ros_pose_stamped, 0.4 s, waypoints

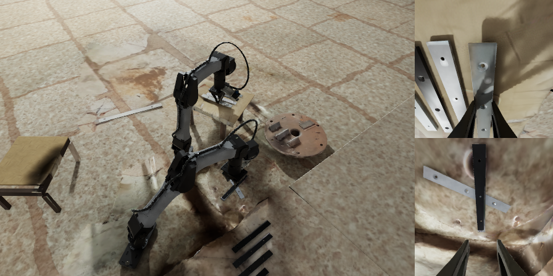R 296 123 92, -1 -2 -100, 92 -39 -1, 41. L 112 526 209, 0 2 -100, -25 -97 -2, 23. Camera 408 -583 1112, -21 66 -72, 95 31 0
right_pose: {position: {x: 0.2964, y: 0.1233, z: 0.0921}, orientation: {x: 0.835, y: 0.551, z: -0.010, w: 0.004}}
right_gripper: {position: 0.0409}
left_pose: {position: {x: 0.1116, y: 0.5260, z: 0.2086}, orientation: {x: -0.992, y: 0.124, z: 0.001, w: 0.010}}
left_gripper: {position: 0.0234}

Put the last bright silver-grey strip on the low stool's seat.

right_pose: {position: {x: 0.2938, y: 0.1293, z: 0.0911}, orientation: {x: 0.836, y: 0.549, z: -0.010, w: 0.001}}
right_gripper: {position: 0.0418}
left_pose: {position: {x: 0.1147, y: 0.5283, z: 0.1974}, orientation: {x: -0.993, y: 0.122, z: -0.001, w: -0.002}}
left_gripper: {position: 0.0000}
